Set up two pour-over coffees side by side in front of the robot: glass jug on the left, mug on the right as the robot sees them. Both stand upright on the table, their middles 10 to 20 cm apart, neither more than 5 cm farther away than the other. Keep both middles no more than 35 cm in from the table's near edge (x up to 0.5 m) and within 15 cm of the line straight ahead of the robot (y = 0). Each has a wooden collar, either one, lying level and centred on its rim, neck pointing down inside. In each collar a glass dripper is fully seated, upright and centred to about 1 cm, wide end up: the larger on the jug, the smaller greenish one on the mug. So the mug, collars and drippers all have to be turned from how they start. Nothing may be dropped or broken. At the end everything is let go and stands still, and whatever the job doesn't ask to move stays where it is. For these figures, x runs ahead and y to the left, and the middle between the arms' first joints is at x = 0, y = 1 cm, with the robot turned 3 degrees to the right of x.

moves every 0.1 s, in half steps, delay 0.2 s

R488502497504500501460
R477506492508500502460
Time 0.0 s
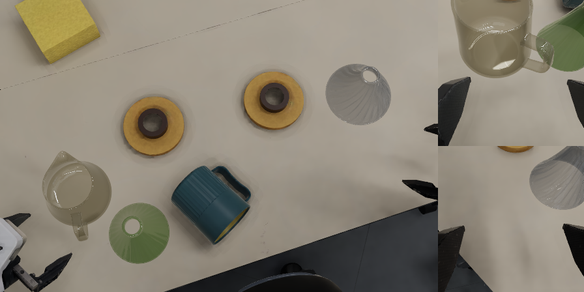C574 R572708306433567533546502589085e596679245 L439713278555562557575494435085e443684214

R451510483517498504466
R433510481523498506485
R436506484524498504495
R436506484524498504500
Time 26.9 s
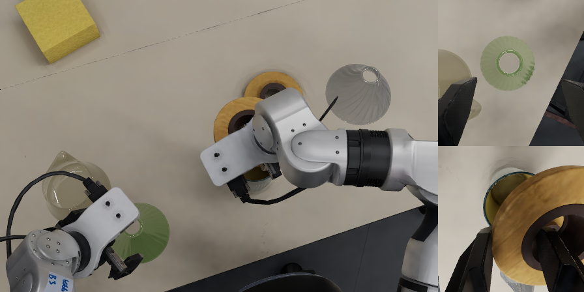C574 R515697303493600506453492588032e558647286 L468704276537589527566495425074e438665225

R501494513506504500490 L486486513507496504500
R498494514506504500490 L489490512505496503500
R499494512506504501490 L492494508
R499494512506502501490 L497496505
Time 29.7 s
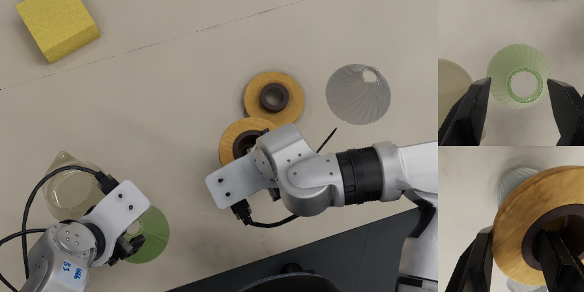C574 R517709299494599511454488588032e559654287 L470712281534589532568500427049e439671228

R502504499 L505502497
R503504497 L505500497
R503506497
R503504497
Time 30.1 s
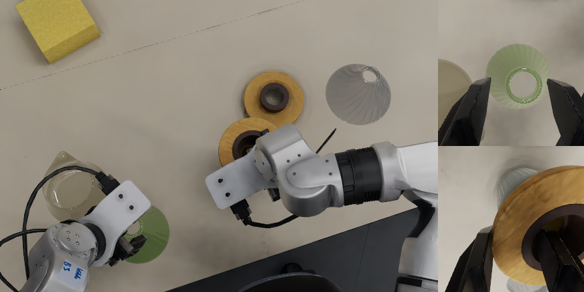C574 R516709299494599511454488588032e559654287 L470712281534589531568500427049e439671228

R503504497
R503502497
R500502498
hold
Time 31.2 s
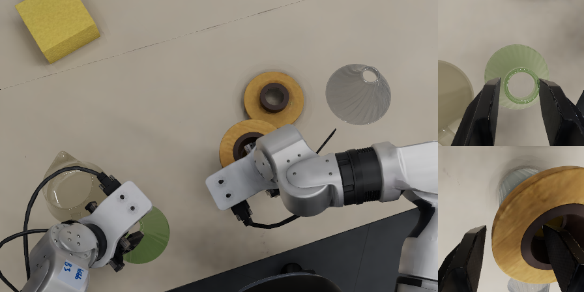C574 R517710299494599510454489588048e559655287 L470712281534589531568500426031e439671228

L498500500500500500469
hold
hold
hold
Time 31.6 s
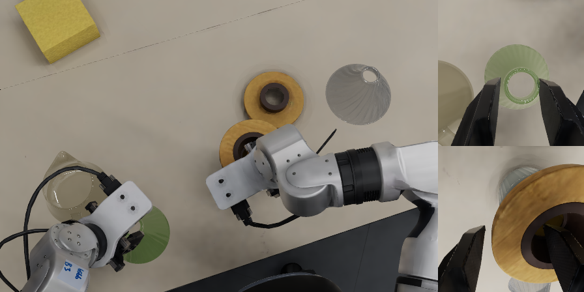C574 R517710299495599510454489588049e559655287 L470712281534589531568500426031e439671228

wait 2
R500486498 L500488500
R503470497 L502474500
R492448490495500505500 L515464506504498493490
R481434485491502510500 L529464507508498485490
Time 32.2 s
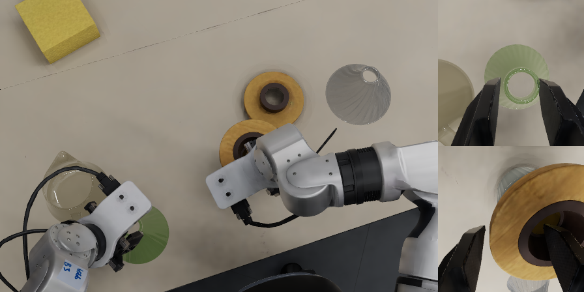C574 R517708299494599511454488588049e559654287 L470711281534589531568500427031e439671228

R481448485491502510500 L528474505508498485490
R467454485487504517500 L525484506512496478490e498508483
R451456483481506526500 L527492509516494471490e500516467
R456462487484504523500 L526488511517498473490
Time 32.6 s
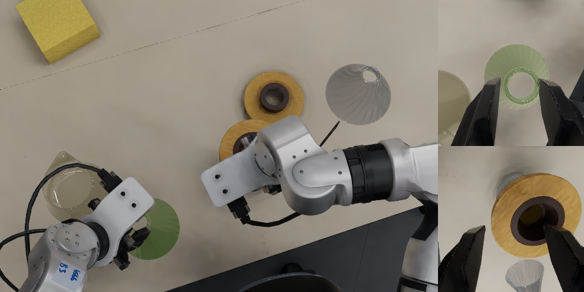C574 R514698297489599508455488588049e559649286 L474707282540585534569497428031e439672229

R464472487482504529500 L514474518523496473490
R468478488479504534500 L507470514527496468490
R471482491477504542500 L501466513528494462490
R479482495478504544500 L499456518535494461490
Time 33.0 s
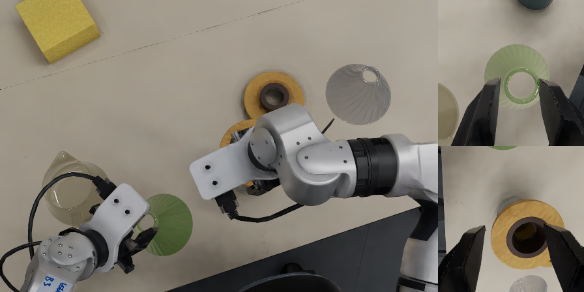C574 R507693295475597499459490591049e559650286 L476707282552575542571490430031e439675222

R484484496480504545500 L495456519535492461490
R484482496480504545500 L497460514532492463490
R483482496482502545500 L495460511532494463490
R483482496482502547500 L496462509532494463490
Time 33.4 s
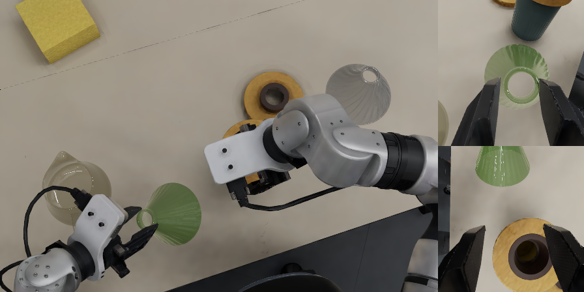C574 R505692295452587488466494594049e566657285 L476703283565553555572482433031e442681213

R484480496482502547500 L494464507530494462490
R486478497482504547500 L495466505528494462490
R486478497482504547500 L497468503528494462490
R488478497480504546500 L498470501528494462490
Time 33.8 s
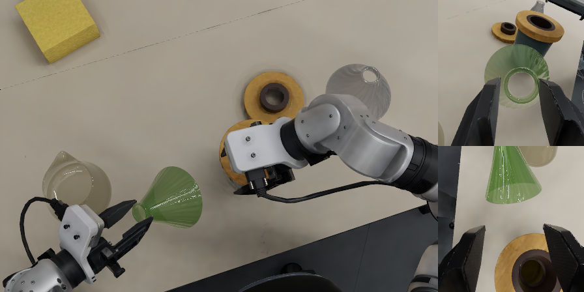C574 R503691294431570480470497595049e573666282 L474698285571526566571476433031e447688209

R488476499482502547500 L498468500528494462490
R488476497482502547500 L498468500526496461490
R488478497482504545500 L500468500526496461490
R490478498483504541500e500550477 L500470500526496463490
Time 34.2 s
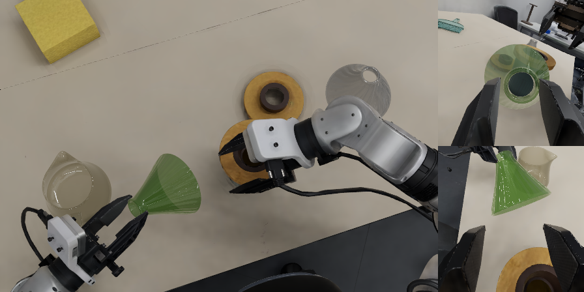C574 R502690295415547476474502597049e576674278 L473693285569499572569471433031e453695207

R492480498488502532500e496538483 L505476497520500472490
R496482499488502530500 L507476498519500474490
R498486500488502532500 L507474498520500472490
R497486495489502528500 L507478498517500475490
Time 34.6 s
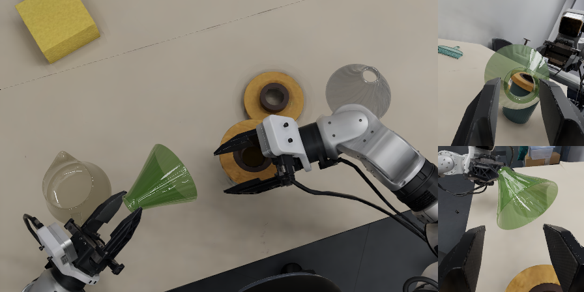C574 R500689295406525476476506597049e576682274 L471690286564478574566466433031e459700208

R499486498493500521500 L507482496513502481490
R499486496494500517500 L509484496512502485490
R500490494493498513500 L511486497509504488490
R500492494496498507500 L513488497506504493490
